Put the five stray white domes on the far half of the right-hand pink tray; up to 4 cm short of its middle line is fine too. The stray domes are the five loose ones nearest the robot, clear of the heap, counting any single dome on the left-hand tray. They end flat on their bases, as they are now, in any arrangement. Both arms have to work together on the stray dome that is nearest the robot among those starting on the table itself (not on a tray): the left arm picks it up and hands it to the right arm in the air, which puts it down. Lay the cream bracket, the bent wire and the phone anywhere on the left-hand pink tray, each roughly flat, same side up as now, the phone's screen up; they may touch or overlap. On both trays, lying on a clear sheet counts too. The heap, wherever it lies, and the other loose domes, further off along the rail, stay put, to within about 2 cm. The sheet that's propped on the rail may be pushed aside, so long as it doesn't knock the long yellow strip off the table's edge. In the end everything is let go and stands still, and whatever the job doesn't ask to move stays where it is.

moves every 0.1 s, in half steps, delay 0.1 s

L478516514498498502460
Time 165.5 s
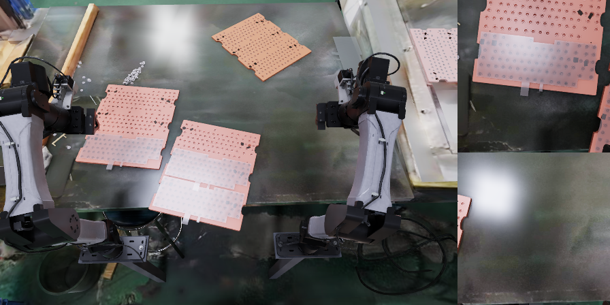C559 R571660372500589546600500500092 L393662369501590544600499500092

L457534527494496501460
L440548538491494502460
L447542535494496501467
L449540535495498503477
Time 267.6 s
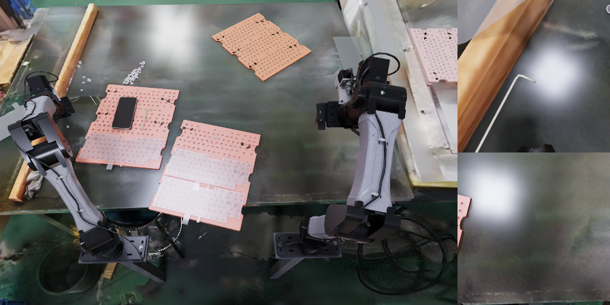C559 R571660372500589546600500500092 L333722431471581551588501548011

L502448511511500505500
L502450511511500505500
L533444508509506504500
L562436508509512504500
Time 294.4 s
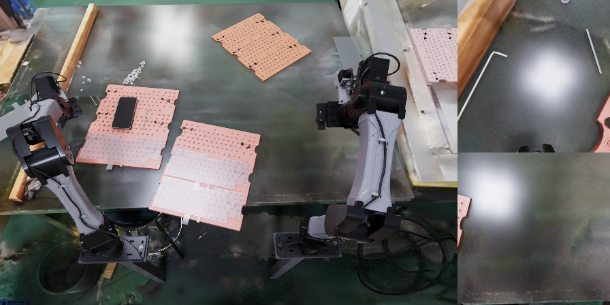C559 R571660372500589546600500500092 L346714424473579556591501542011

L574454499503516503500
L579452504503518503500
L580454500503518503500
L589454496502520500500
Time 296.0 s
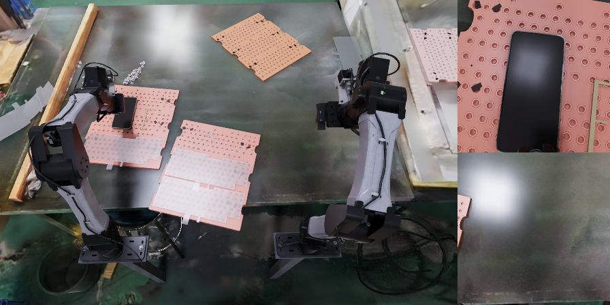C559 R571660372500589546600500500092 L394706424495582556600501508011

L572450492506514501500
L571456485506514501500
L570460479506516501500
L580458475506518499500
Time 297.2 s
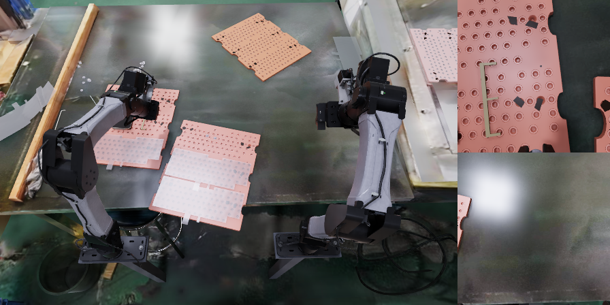C559 R571660372500589546600500500092 L428704416510584553598501479011

L567480468502516498500
L567480468502516498500
L567482466502516498500
L576484462500520498500
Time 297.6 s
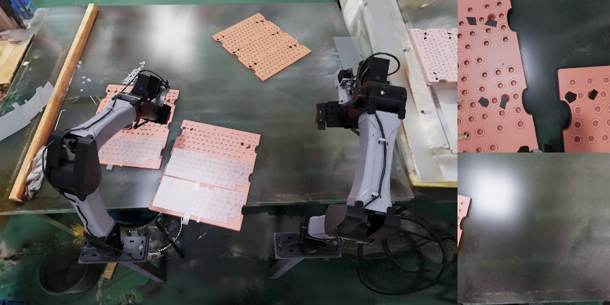C559 R571660372500589546600500500092 L440705412515585551595501469011

L565484466502516498500
L565490468500518498500
L568496470500518498500
L579504469498522498500
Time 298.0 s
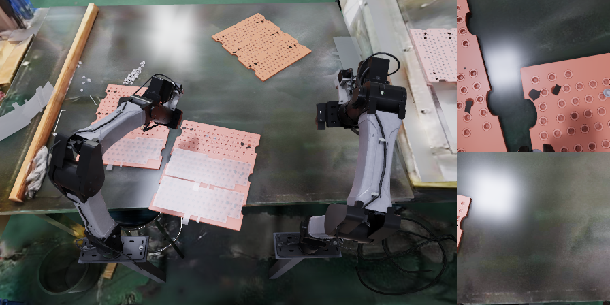C559 R571660372500589546600500500092 L451705408520585549592501460011

L563504475498518498500
L551526491498512498500
L543550508500506498500
L541574520
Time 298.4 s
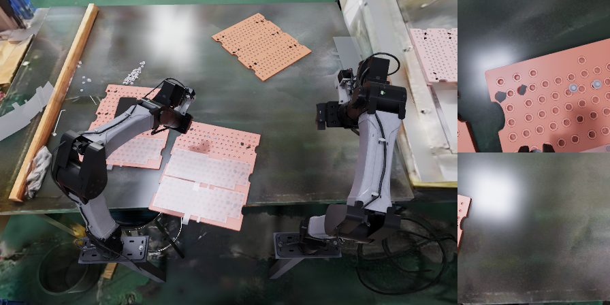C559 R571660372500589546600500500092 L460706404525585546588501452011

L540580523503504497500
L530558521
L526538522505502495500
L526526522507502495500
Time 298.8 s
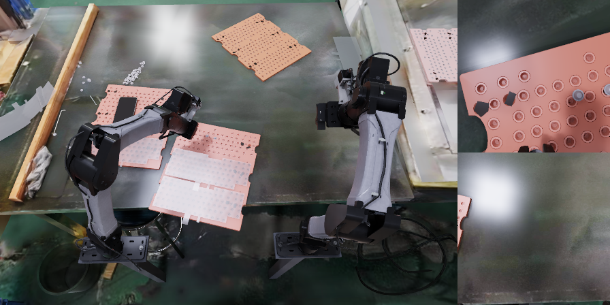C559 R571660372500589546600500500092 L463718405524587543587501451011

L526528520507502495500
L525534518505500495500
L523532516505500497500
L522530513
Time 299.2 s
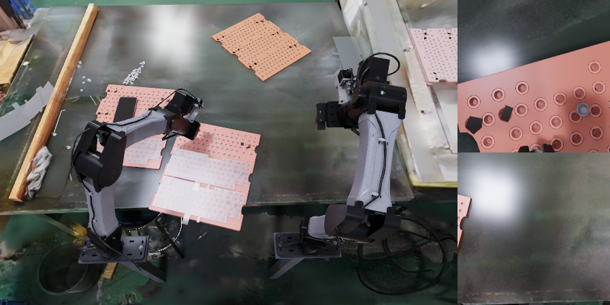C559 R571660372500589546600500500092 L464722408525586545587501450011

L520528511
L517520508
L517518508
L514518509
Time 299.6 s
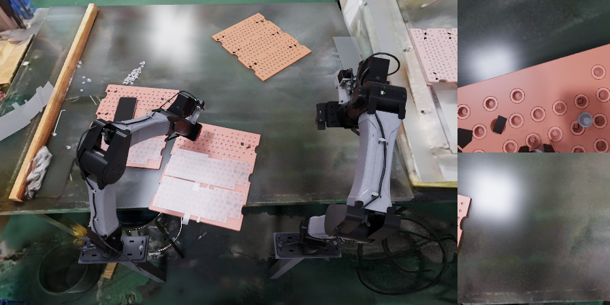C559 R571660372500589546600500500092 L466725409525586545587501450011

L517524508
L515526507
L515520507
L513512505
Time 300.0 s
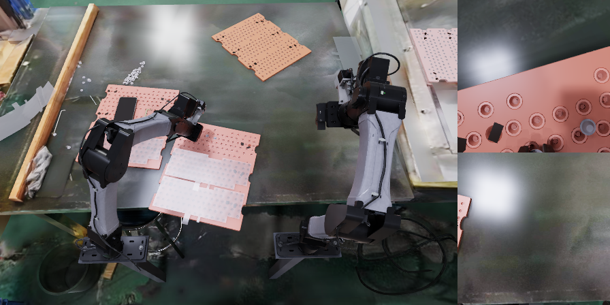C559 R571660372500589546600500500092 L466728410525586545586501450011

L511508505
L511506505
L511506505
L512506503
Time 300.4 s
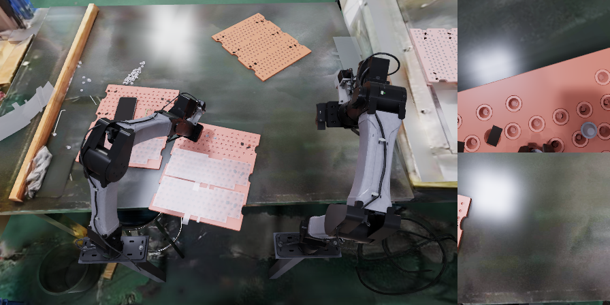C559 R571660372500589546600500500092 L467728410525586545586501450011

L512506503
L512508503
L509508504
L509506504
L509508504
L509508504
L509508504
L509508504
L509508504
L508506502
L506504499
hold
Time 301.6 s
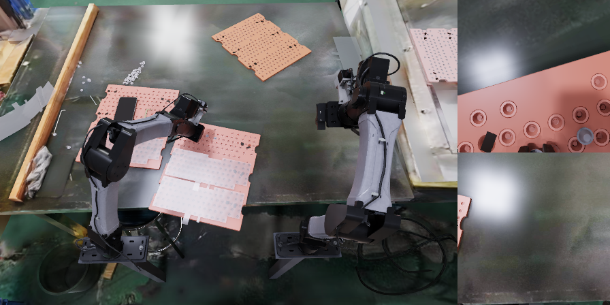C559 R571660372500589546600500500092 L468729410526585545586500449011

hold
L498504500
L498504500
L498504498
L498504498
L498504498
L498504500
L498504500500500500513
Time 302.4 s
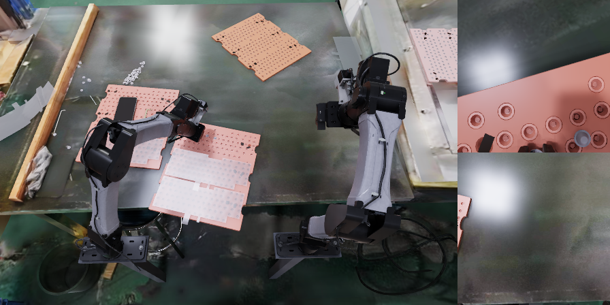C559 R571660372500589546600500500092 L468729410527585546586500450011

L498504500500500500513
L496504499500500500508
hold
hold
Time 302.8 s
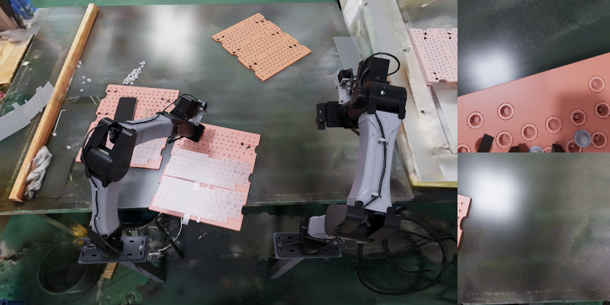C559 R571660372500589546600500500092 L468729410527585546586500450023

hold
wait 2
L502466502507500495500
L503430507514500493500
L494392515521498488500
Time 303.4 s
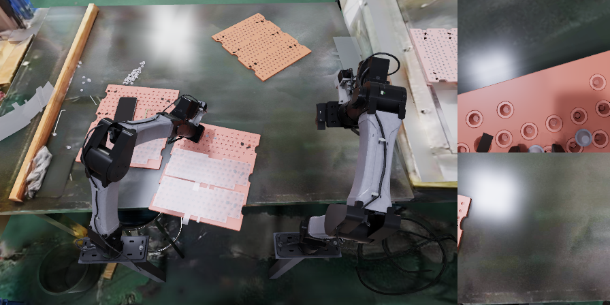C559 R571660372500589546600500500092 L468729410527585546586500450023

L488350526528496484500
L466348531531488482500
L441368536528482486500
L425404534521478490500
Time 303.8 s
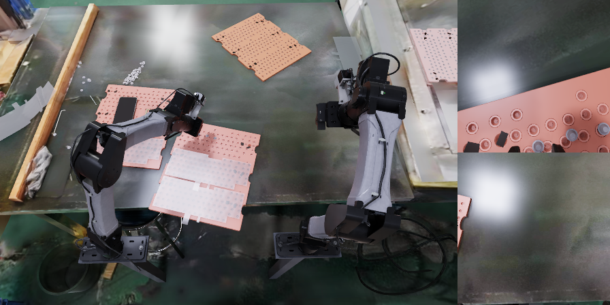C559 R571660372500589546600500500092 L467716412530578554587500451023

L413436531515472495500
L409450528515470497500
L403450529515466497500
L424444528517472498500
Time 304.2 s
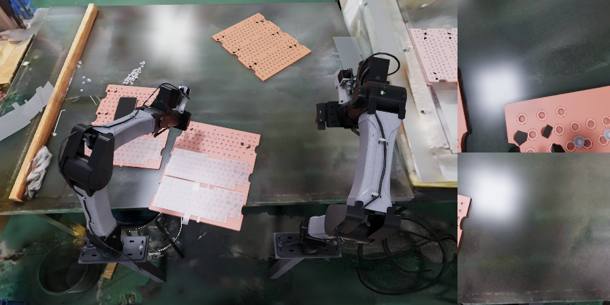C559 R571660372500589546600500500092 L455713416524577559592500462023

L421440531519470498500
L419440531519470498500
L404442533519466498500
L416444528517470498500
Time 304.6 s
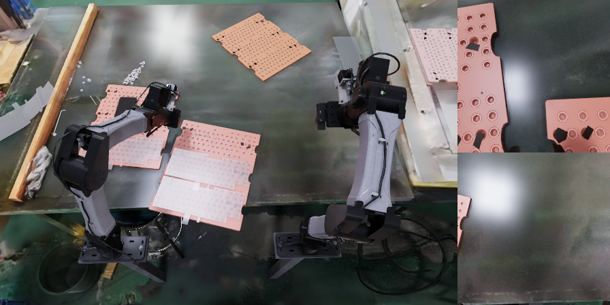C559 R571660372500589546600500500092 L444712419516576563596502474023

L416444528519468498500
L414444527519468498500
L403442531518466500500
L416442528518470500500
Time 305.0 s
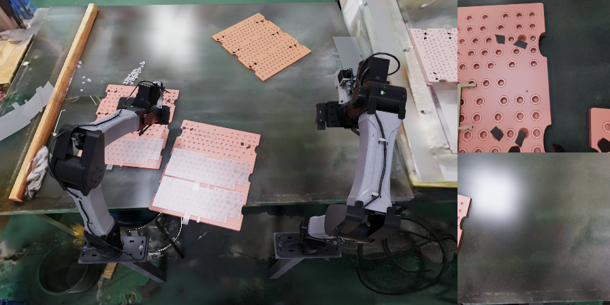C559 R571660372500589546600500500092 L432712422507575566599502487023

L414444525518470500500
L414444527518468500500
L401446529518466500500
L416448526518470502500
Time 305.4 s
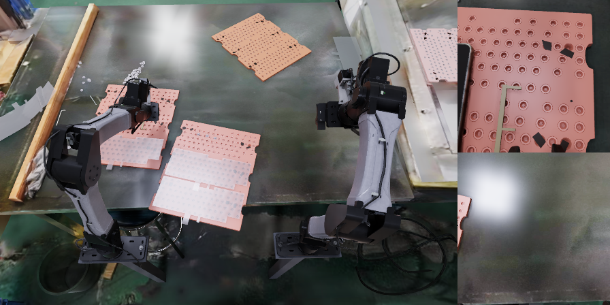C559 R571660372500589546600500500092 L421711425497573568600503501023

L414450525518470502500
L413454523518468502500
L398456524518466502500
L411460521516470504500
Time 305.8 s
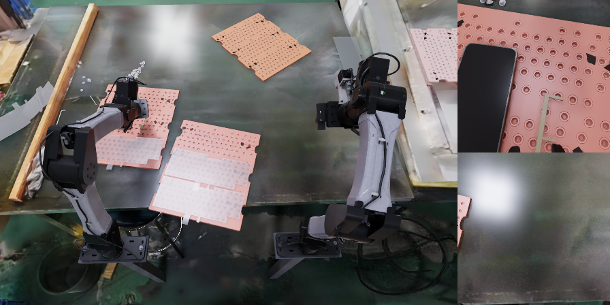C559 R571660372500589546600500500092 L409710427488571570599503514023

L412464517514470503500
L411468514514470503500
L398472514514466503500
L411474512512470503500
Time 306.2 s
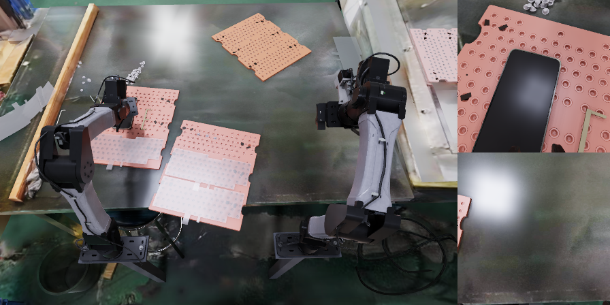C559 R571660372500589546600500500092 L397709428479569569596503527023

L409476510511470505500
L409476510511470505500
L397474511513466505500
L411472512513472505500
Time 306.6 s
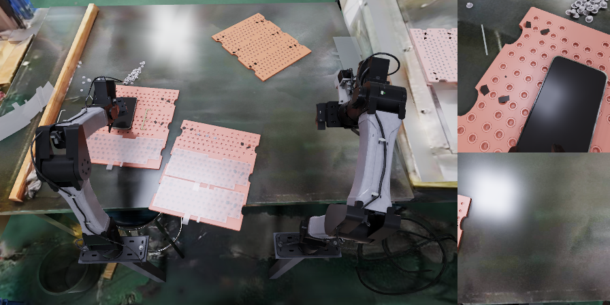C559 R571660372500589546600500500092 L385710427469568566592504539023

L409468514515470506500
L406464515515470506500
L394464517515466506500
L409464514515470506500
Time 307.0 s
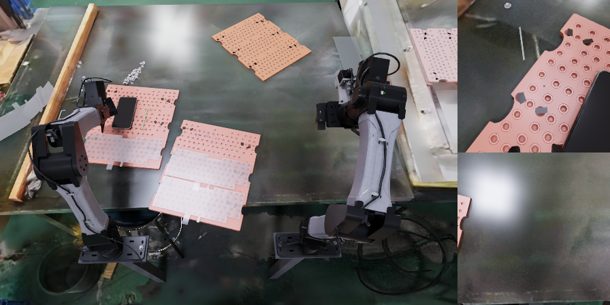C559 R571660372500589546600500500092 L373712427461567563587504550023

L407466512513470505500
L408468510513470505500
L393468510513466505500
L408470506511470507500
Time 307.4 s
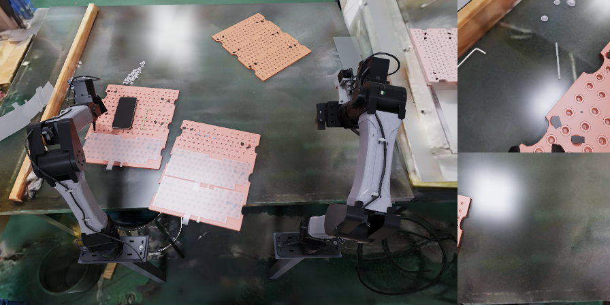C559 R571660372500589546600500500092 L360711427453565559580502561023

L408478508511470507500
L409484512511470507500
L409488514511470507500
L412494515509476506500
